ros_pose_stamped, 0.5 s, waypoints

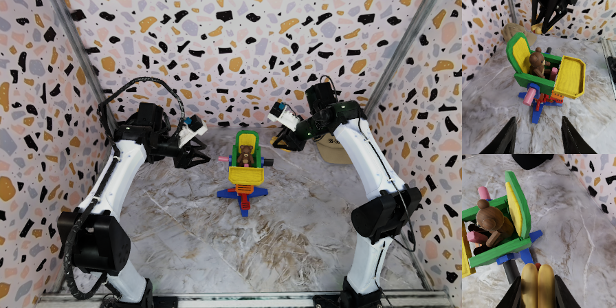R 418 -106 284, 31 58 -75, 89 -45 2, 32. L 358 129 294, 22 -85 -48, -96 -27 3, 47. Camera -139 70 867, 65 -3 -76, -2 -100 3
right_pose: {position: {x: 0.4177, y: -0.1058, z: 0.2845}, orientation: {x: -0.796, y: -0.493, z: -0.302, w: 0.177}}
right_gripper: {position: 0.0317}
left_pose: {position: {x: 0.3581, y: 0.1286, z: 0.2943}, orientation: {x: 0.690, y: -0.514, z: 0.397, w: 0.318}}
left_gripper: {position: 0.0473}

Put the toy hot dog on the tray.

right_pose: {position: {x: 0.3345, y: -0.0074, z: 0.3062}, orientation: {x: -0.689, y: -0.617, z: -0.291, w: 0.245}}
right_gripper: {position: 0.0209}
left_pose: {position: {x: 0.3582, y: 0.1288, z: 0.2945}, orientation: {x: 0.690, y: -0.514, z: 0.398, w: 0.318}}
left_gripper: {position: 0.0478}
